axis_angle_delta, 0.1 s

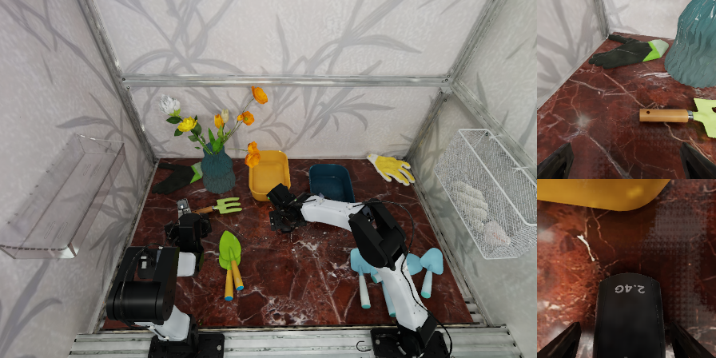R 409 11 18, 42 6 -90, 15 -99 0, 79. L 371 353 93, 84 33 -43, 35 -94 -4, 92. Camera -155 98 900, 66 -3 -75, -2 -100 1

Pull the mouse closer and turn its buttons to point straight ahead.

right position: 0.0 0.0 0.0; rotation: 0.62 -0.35 0.70 0.1; gripper: 7.4
left position: 0.0 0.0 0.0
